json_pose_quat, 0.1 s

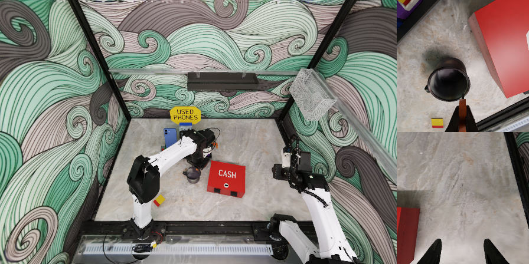R 235 -335 176, 56 -8 -82, -14 -99 0, 49. L 267 55 138, 0 -6 -100, -60 -80 5, 7. Camera -120 60 894, 64 0 -77, 0 -100 1
{"right": {"position": [0.235, -0.335, 0.176], "rotation": [0.020, 0.952, -0.066, 0.297], "gripper": 0.049}, "left": {"position": [0.267, 0.055, 0.138], "rotation": [0.027, 0.948, -0.317, 0.008], "gripper": 0.007}}

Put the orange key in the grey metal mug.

{"right": {"rotation": [0.020, 0.952, -0.066, 0.298], "gripper": 0.050}, "left": {"position": [0.269, 0.082, 0.135], "rotation": [-0.001, 0.966, -0.257, 0.000], "gripper": 0.003}}
